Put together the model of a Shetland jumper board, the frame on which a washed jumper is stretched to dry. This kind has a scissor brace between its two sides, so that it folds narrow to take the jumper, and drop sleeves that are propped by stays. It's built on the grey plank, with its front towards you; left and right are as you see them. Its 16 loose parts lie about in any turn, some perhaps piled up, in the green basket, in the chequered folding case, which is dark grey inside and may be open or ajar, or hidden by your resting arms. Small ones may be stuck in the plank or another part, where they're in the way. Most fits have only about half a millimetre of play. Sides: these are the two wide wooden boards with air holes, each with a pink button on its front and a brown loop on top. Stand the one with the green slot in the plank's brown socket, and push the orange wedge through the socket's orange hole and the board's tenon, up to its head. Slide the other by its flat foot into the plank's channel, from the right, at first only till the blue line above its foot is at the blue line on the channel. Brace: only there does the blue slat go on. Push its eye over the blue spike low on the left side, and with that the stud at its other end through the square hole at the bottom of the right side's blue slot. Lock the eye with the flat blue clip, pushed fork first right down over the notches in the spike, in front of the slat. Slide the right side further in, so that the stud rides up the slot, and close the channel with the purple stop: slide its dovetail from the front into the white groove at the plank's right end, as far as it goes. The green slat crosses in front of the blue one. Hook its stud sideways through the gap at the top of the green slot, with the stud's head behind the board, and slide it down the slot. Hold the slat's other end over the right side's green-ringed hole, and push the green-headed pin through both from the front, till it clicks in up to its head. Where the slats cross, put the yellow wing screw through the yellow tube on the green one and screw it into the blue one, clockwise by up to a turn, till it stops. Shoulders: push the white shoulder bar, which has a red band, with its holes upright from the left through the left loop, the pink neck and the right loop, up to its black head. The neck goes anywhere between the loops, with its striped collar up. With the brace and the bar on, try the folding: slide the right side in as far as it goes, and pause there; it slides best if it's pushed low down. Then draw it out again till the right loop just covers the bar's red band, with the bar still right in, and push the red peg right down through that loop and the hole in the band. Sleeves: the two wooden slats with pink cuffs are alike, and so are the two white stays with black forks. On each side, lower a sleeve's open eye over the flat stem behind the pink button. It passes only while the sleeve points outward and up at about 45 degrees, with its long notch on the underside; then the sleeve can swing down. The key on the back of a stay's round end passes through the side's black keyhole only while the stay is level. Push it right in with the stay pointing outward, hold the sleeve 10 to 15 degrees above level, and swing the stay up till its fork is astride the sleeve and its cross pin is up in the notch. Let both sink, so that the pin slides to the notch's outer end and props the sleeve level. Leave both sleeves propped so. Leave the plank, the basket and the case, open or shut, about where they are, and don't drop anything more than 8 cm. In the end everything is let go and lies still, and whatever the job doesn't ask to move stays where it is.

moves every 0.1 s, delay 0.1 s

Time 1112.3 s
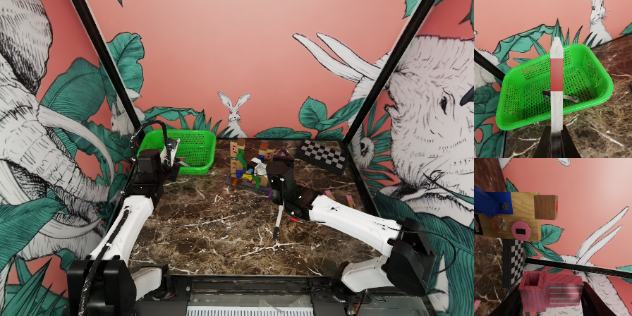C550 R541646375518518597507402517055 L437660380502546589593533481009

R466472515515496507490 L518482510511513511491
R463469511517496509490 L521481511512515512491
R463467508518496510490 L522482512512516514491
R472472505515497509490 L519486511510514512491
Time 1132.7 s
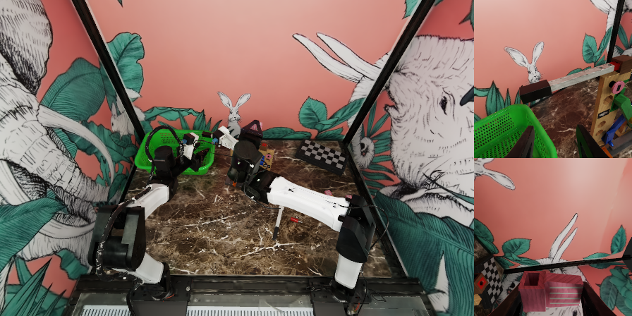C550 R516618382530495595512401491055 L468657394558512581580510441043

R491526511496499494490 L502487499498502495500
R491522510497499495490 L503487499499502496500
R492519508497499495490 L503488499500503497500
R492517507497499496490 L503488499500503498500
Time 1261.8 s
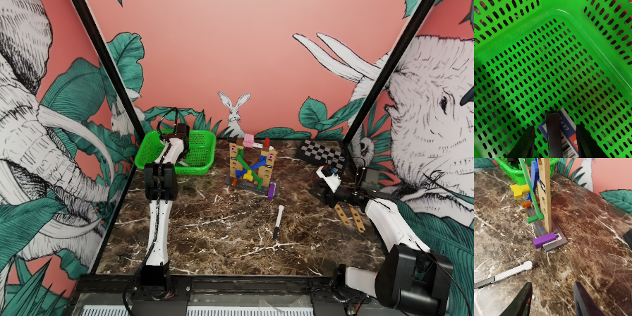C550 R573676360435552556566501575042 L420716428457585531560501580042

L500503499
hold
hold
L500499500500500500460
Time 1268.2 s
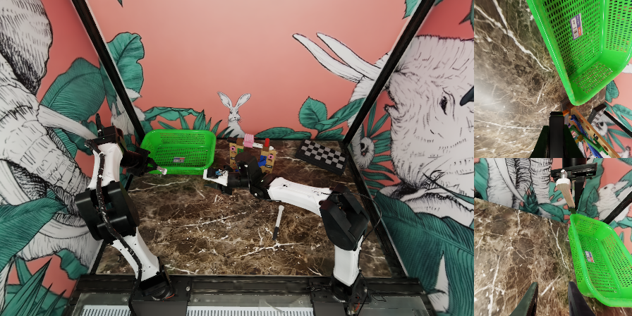C550 R470668361408533520508466594030 L420673381540584537534449579013

L531506456493506482490
L536507459493506479490
L534503468495505481490
L539503478495504481490
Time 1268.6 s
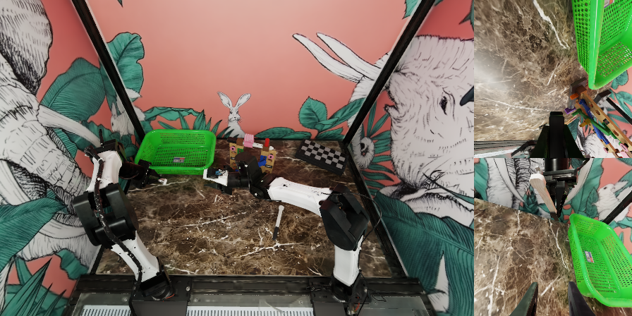C550 R470668362408533520508466594030 L426678369554580526530453583013

L543503487495503480490
L542504490495502481490
L546506498494502481490
L546510506493501480490
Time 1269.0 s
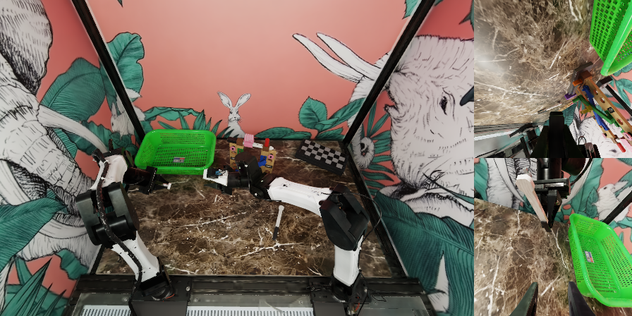C550 R470668362408533520508466594030 L436681365567572519526454585013

L549514510491500479490
L537511507493499483490
L537507506493498484490
L538504507493498484490
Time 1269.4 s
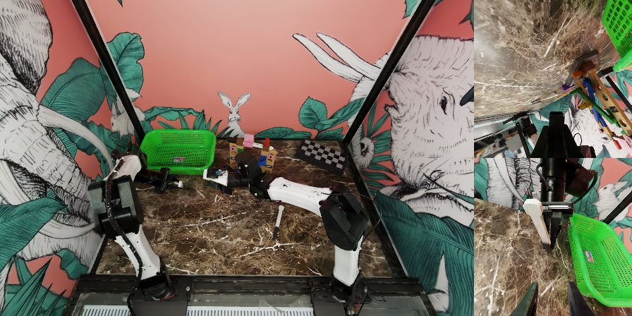C550 R470668362408533520508466594030 L446686368575565512523457587013

L541506507492499483490
L533505503493499485490
L530502500493498485490
L527497498494498486490
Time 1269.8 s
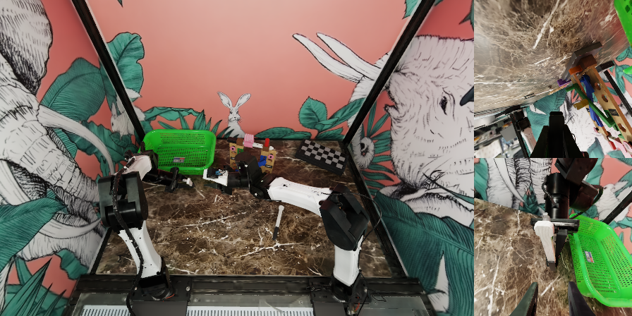C550 R470668362408533520508466594030 L455688371581557509519459589013

L527497498493498486490
L525498497493499487490
L523497494493499487490
L519495492494499487490
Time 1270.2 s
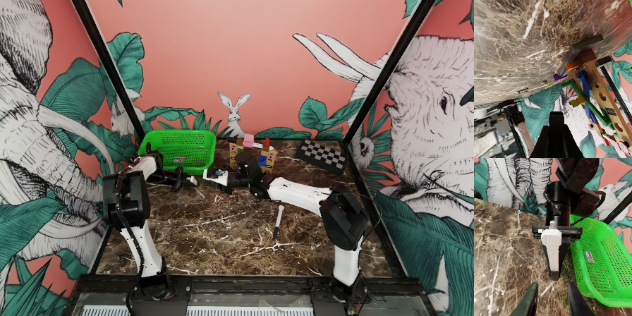C550 R470668362408533520508466594030 L460689372585551509515460591013

L518493491494499487490
L517493491494499488490
L516491490494499488490
L515491489494499488490
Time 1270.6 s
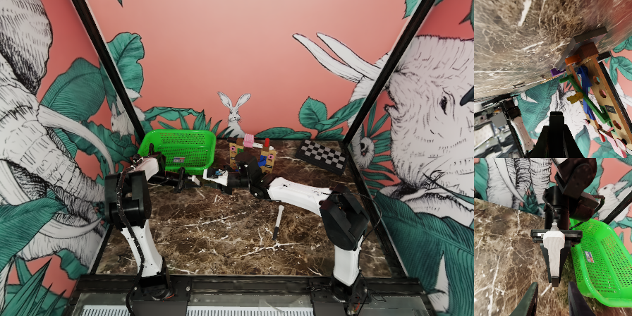C550 R470668362408533520508466594030 L463688372589545508511462592013

L512491490495499489490
L510491491496499491490
L509492492497500492490
L509492492498500493490
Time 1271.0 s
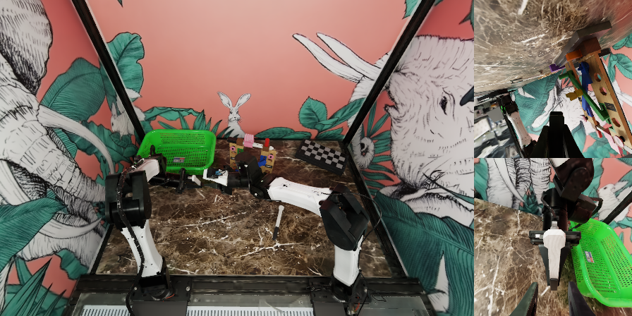C550 R470668362408533520508466594030 L464687371590542508509464593013

L508493492498500494490
L508493492497500494490
L507493494498500495490
L505492497499500497490
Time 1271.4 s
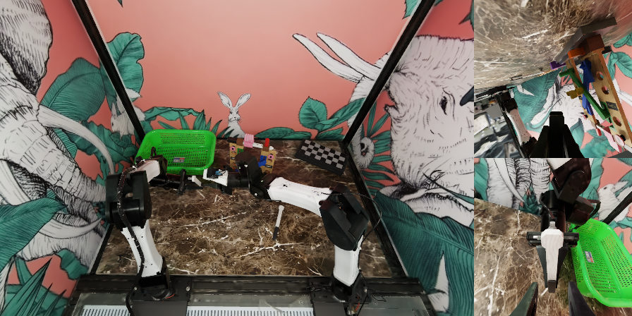C550 R470668362408533520508466594030 L465687370592539507507465593013

L502494498
L501495498
L500496498
L500498499
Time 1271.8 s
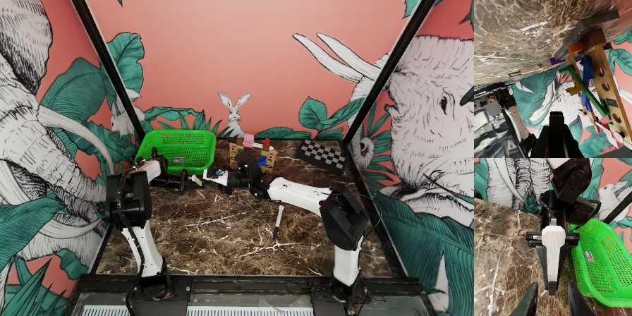C550 R470668361408533520508466594030 L466686369593537507507465594013

hold
hold
hold
R491502502
R484504503499499502500
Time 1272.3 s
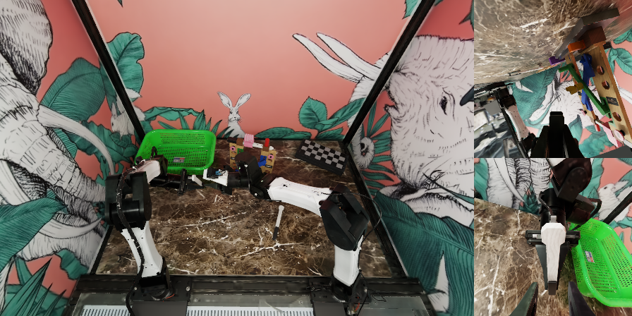C550 R470668362408533520508466594030 L466685369593537507507465594013

R481505504
R483506504
R486503504
R488498505
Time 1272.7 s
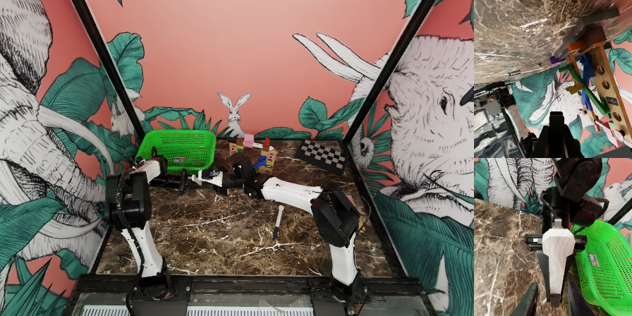C550 R464671362407534517506467594030 L466685369593537507507466594013

R490498505
R492499505
R492500505
R491500505
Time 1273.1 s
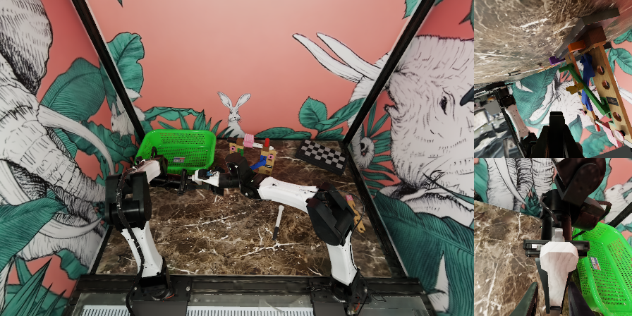C550 R462671362407533517505467594030 L466685369593537507507466594013

R492500505
R495500505
R497499505
R498498505
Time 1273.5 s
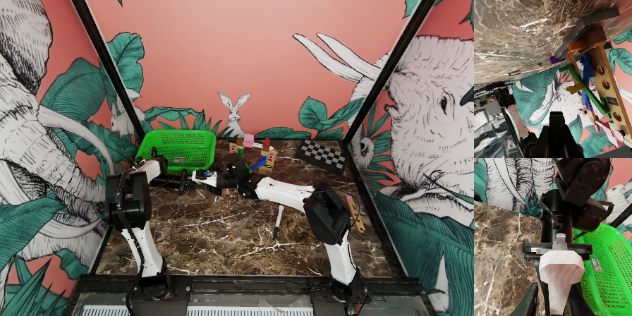C550 R460672362407533517505467594030 L466685369593537507507466594013

R498497505
R499498504
R499498504
R499499504
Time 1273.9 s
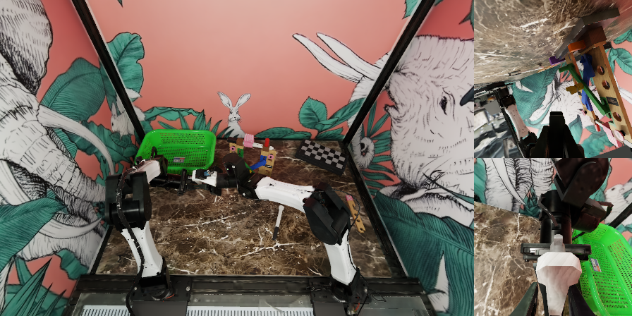C550 R459672363407533517506467594030 L466685369593537507507466594013

R499499503
R499499502
hold
hold
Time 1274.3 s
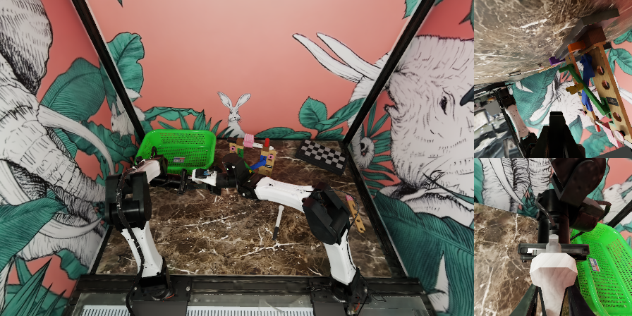C550 R459672363407532519507467594030 L466685369593537507507465594013

hold
hold
hold
R501500500500500500470
R501500500500500500470
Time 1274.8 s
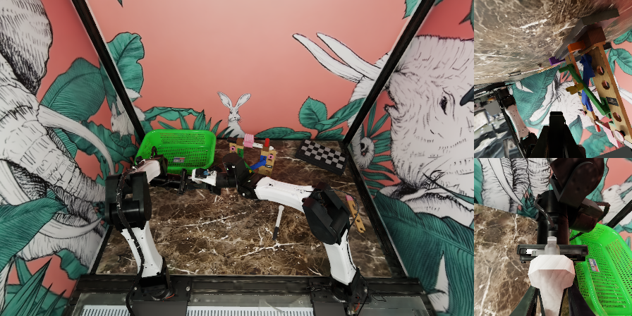C550 R459671364407532519508467594022 L466685369592537507507465594013

R501500500500500500488
R500500499500500500488
R500500499500500500488
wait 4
L500500500500500500514
L500500500500500500513
L500500499500500500511
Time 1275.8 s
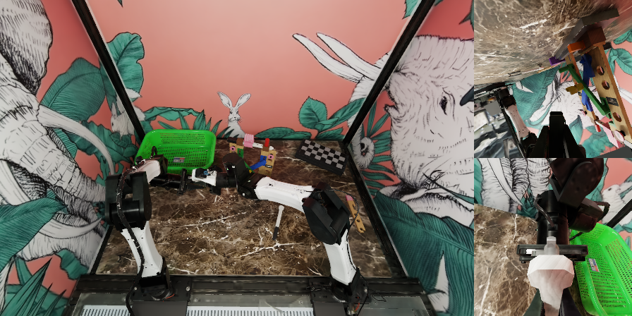C550 R459671364407532519508467594014 L466685369592537507507465594019

hold
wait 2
R501502500500500499490 L489495499
R501504500500501497490 L478491498
R503505499500501496490 L470485497502500501531
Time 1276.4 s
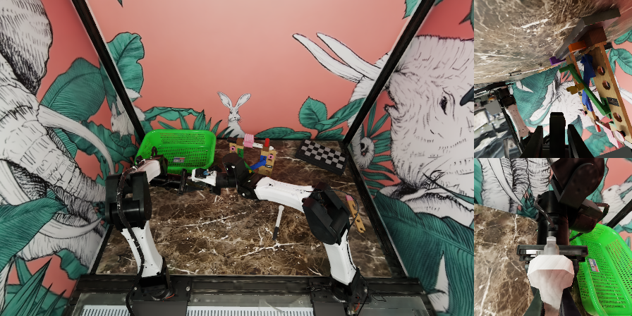C550 R459671364407532519508467594014 L465685369593537506507466594025

R505506498500501495490 L464483494504500501531
R508503498500501495490 L472478489509503502516
R510500497501502495490 L481474487514505503500
R514496498502502495490 L489470487519507504500
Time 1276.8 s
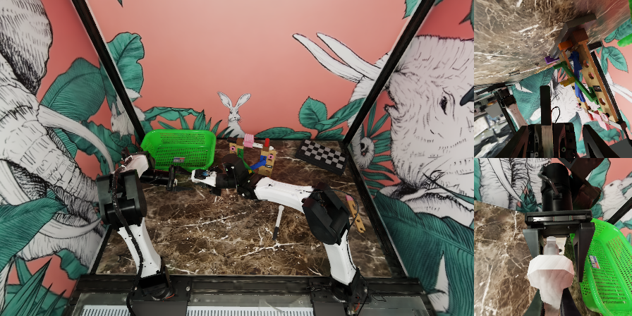C550 R459673364408535520508467594014 L455679370592538511506459591055

R517490498503503496490 L492465488524507506500
R523479497505503497490 L493459491528507507500
R529470497506504497490 L493456492530507508500
R539462496508505498490 L495457495530507509500
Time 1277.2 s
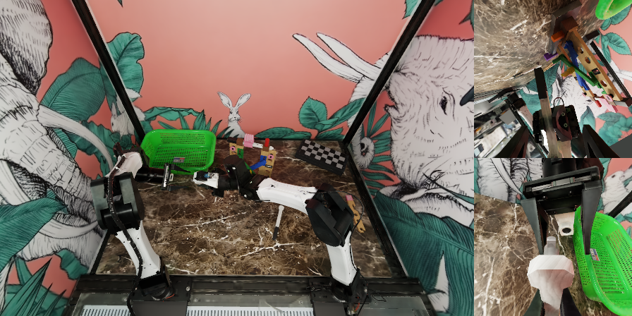C550 R463674362411539523509466594014 L453671368591539513513442581055

R547458496510506498490 L495461497529506509500
R551462495511507498490 L498465499527505508500
R550467498511507498490 L499467501525505508500
R548473497511507497490 L500469503523504507500
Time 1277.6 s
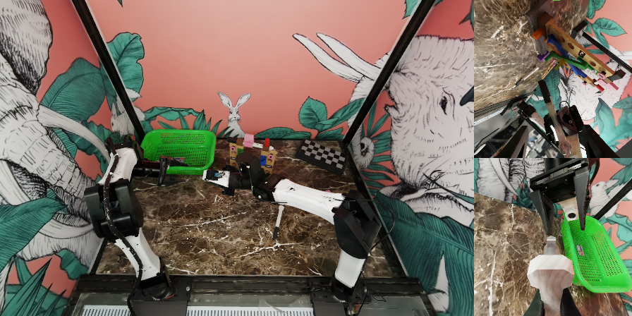C550 R475662359412537530513458590014 L452662368589541518522425563055

R535484499507505497490 L500476503518503506500
R537488498508505496490 L501474508519503506500
R540489497509505496490 L501470514522502507500
R545490495509506496490 L502466517524502507500
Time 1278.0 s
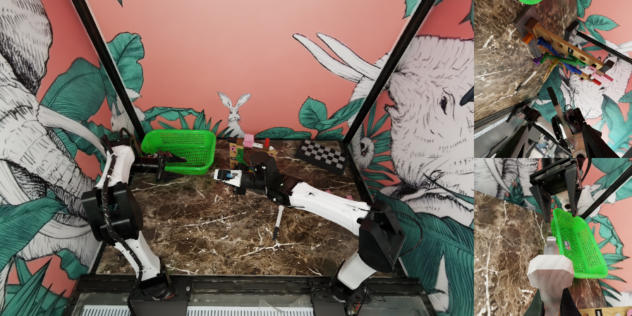C550 R485656358414535537517450585014 L452656369588542522526419552055

R545490496511506496490 L505464524524502506500
R543494497512505495490 L508462529522501505500
R539502499512504494490 L508463531520500504500
R531517503510502489490 L512471534516500502500
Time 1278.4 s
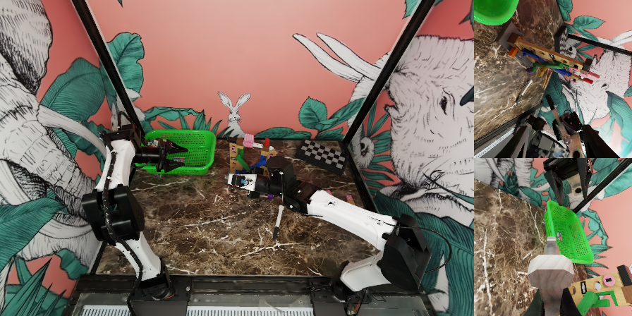C550 R497654355417534544519442580014 L454647376587542528531412536055

R524529506508501485490 L514479538512499500500
R516525506506500487490 L511488531508499499500
R509534505502499485490 L511500527504500499500
R502542505498498482490 L511508523502500499500
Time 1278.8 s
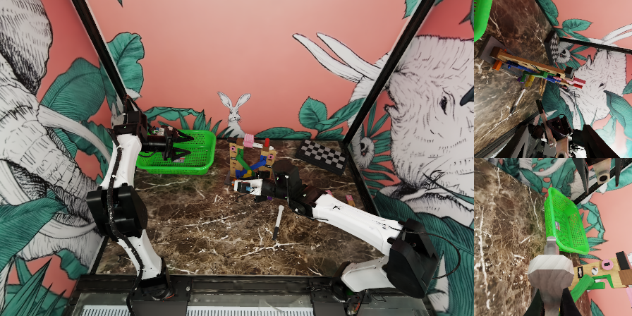C550 R503659356421539547513435575014 L459642384587540530531409528055

R499545505496498482490 L511509521502501499500
R497544504494498481490 L512519515499502500500
R494535500494497482490 L512529508497502501500
R492528499495496484490 L511532504496502501500
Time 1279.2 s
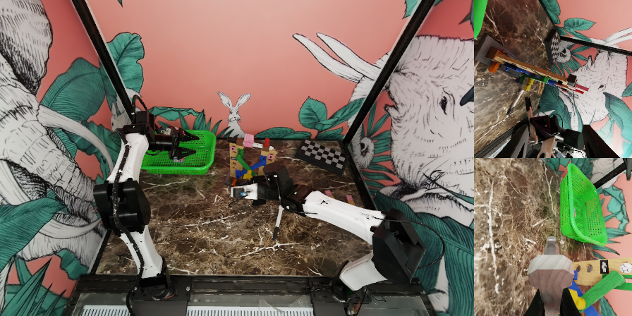C550 R502674357428554544501438579014 L463647388588539527530410532055

R493529496494497484490 L509539497494503502500
R496532494492498483490 L508541493494504502500
R496532492491498483490 L508542489494504502500
R497534490490498480490 L508543484494505503500
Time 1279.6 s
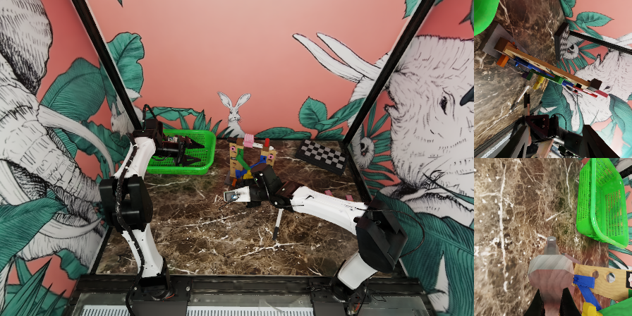C550 R498682357436566538491444582014 L466658385589542520531414540055

R498537487489497478490 L509542481495506503500
R501530488491498481490 L506531486498505503500
R504532483491498479490 L505528485499505503500
R507534481490498477490 L504525485500506503500
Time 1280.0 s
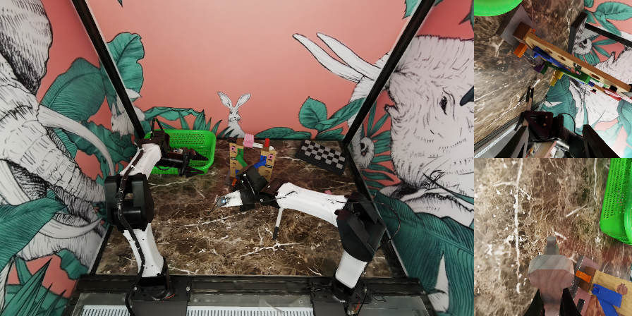C550 R495692354447579531480453586014 L469669379589545512535419547055

R506534478490497474490 L505522486502506503500
R508537475489497472490 L506518488504507502500
R514535472489497470490 L504513492504505502500
R518532471489498469490 L502508496504503501500
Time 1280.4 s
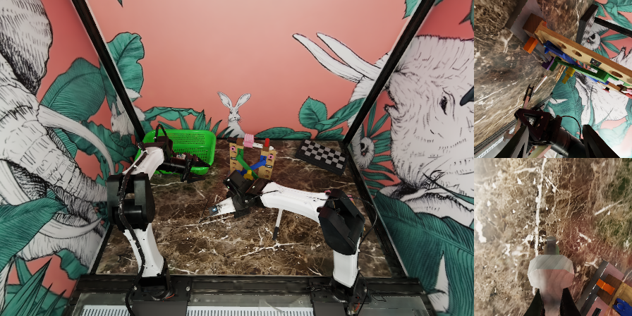C550 R493701349463590523469465588014 L471674376589546507538419545055

R521528471490498470490 L500506498503502501500
R524524472491498471490 L500505499502502501500
R526520474492498473490 L500505499503501501500
R526516477494498475490 L500505499
